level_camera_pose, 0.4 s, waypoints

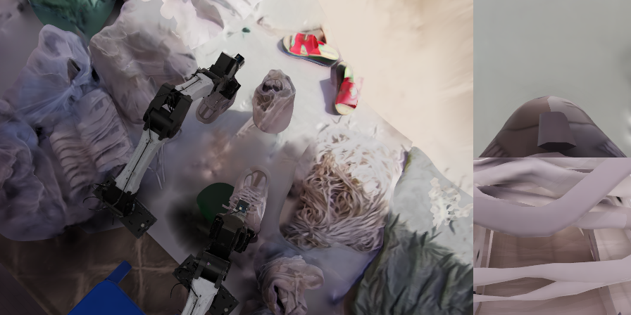R 3 1297 39, 26 85 47, 90 -2 -44, 68. L -28 1554 555, 26 93 28, 76 -1 -65, 66. Camera 1647, 0 98 18, 100 0 0
R501824260526585547590498456068 L493888389526593528576499435066

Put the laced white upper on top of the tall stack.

R500828258525585547588500453027 L494896389525592529576500435026
